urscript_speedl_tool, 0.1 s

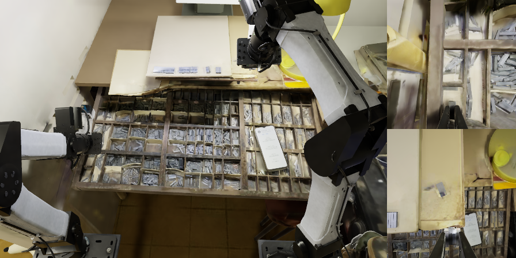R 164 445 531, 8 86 50, 100 -6 -5, 18. L -336 707 446, -9 81 57, 99 11 -1, 8. Camera 736, 1 82 58, 100 -1 0

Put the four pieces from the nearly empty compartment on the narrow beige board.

speedl(in_tool([0.011, -0.007, 0.026, 0.00, 0.00, 0.00]), a=5) # right
rq_move(215) # right
speedl(in_tool([0.000, 0.000, 0.000, 0.00, 0.00, 0.00]), a=5) # left
rq_move(240) # left
